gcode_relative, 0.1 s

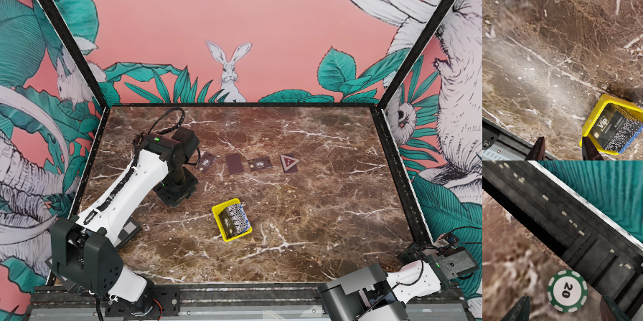R 105 -499 37, 40 -44 -81, -76 -65 -2, 56. L 245 199 158, -2 1 -100, 68 -73 -1, 30. Camera -93 42 893, 54 -2 -84, -1 -100 1

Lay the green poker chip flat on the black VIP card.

T1 G91 G1 X1.3 Y-0.6 Z-3.1 A0.0 B0.0 C0.0 S55.7
T2 G91 G1 X0.0 Y0.0 Z0.0 A0.0 B0.0 C0.0 S30.0
